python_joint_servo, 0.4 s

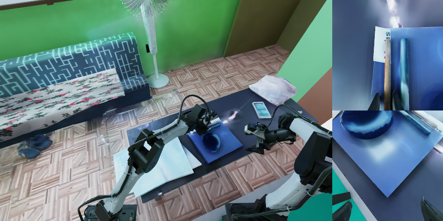R joints -27 106 71 -63 -39 -100, 317 -353 74, 20 61 -77, 94 -33 -2, 89. L joints -44 144 117 -21 12 16, 437 -161 36, 33 -60 -72, -90 -44 -5, 15. Camera -40 50 802, 62 2 -79, -1 -100 -3
right.servo_j([-0.476, 1.856, 1.248, -1.099, -0.680, -1.744])
right.gripper.move(0.089)
left.servo_j([-0.764, 2.514, 2.051, -0.374, 0.214, 0.287])
left.gripper.move(0.015)

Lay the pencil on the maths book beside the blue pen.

right.servo_j([-0.476, 1.856, 1.248, -1.099, -0.680, -1.745])
left.servo_j([-0.761, 2.495, 2.132, -0.478, 0.224, 0.288])
